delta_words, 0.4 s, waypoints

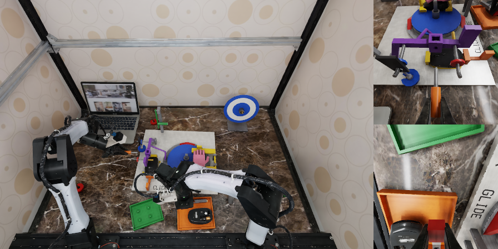R -11 820 283, 2 100 0, -10 0 99, 20. L -284 783 497, 79 62 -1, -4 4 -100, 12. Camera 879, 0 76 65, 100 0 0

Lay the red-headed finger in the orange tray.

R right 2 down 9 near 1 ccw 1 close 20 L right 0 close 12
